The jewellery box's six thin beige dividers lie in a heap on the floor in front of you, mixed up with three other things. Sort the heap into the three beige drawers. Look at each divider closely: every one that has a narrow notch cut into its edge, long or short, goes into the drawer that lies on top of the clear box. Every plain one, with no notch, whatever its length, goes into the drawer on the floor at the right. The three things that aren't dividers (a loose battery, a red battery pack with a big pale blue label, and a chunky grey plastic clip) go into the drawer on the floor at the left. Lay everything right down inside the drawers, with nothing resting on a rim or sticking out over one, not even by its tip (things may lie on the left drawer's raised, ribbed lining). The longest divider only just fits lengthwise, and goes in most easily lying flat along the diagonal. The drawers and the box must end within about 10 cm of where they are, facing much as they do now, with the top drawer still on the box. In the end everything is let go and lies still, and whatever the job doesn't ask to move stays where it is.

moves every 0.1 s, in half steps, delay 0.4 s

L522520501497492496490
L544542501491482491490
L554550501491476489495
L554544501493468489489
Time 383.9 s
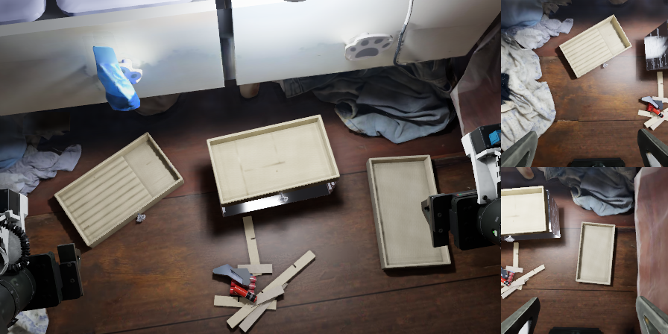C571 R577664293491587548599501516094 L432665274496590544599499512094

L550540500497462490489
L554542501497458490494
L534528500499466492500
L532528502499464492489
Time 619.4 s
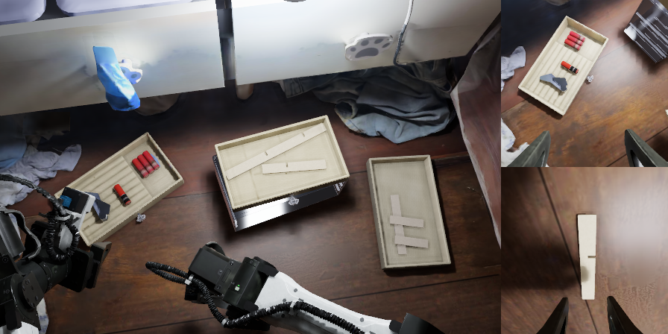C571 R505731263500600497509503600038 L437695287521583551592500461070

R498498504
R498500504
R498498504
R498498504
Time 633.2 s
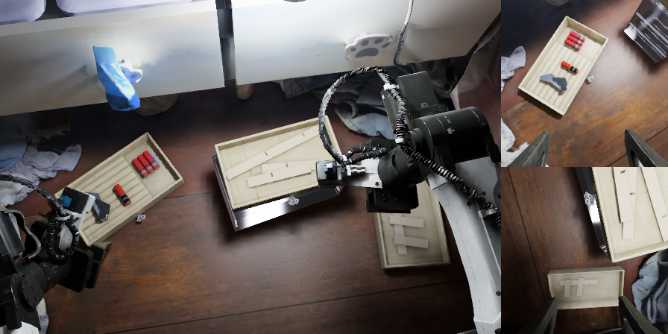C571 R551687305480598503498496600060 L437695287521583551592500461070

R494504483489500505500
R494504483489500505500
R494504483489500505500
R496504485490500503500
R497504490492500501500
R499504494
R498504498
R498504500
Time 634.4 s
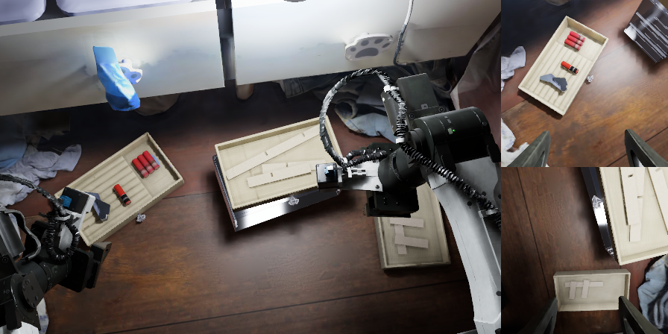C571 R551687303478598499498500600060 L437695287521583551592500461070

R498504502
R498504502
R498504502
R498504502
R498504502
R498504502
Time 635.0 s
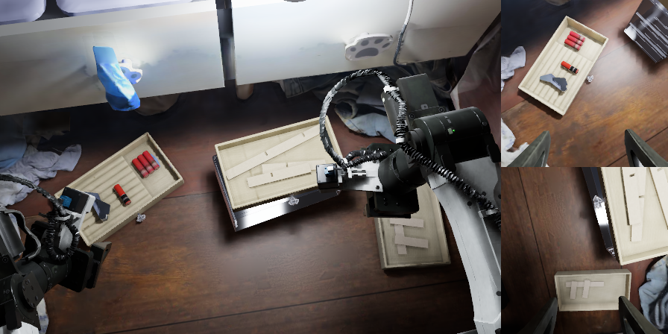C571 R551687303478598499498501600060 L437695287521583551592500461070

R498504502
R498504502
R498504502
R500504502
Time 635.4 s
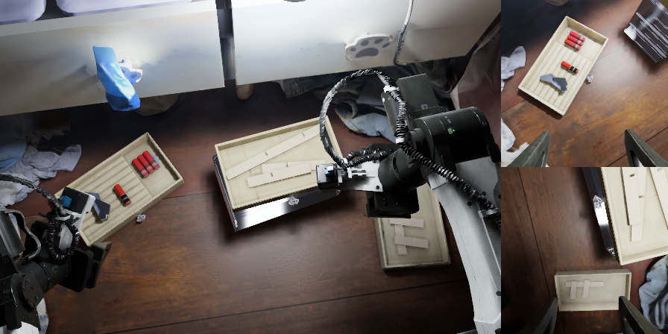C571 R551687303478598499498501600060 L437695287521583551592500461070

R500504502
R500504502
R500504502
R500504502
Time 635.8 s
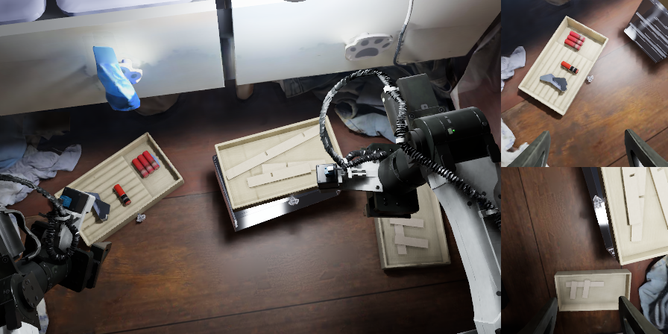C571 R551687303478598499498501600060 L437695287521583551592500461070

R500504502
R500504502
done
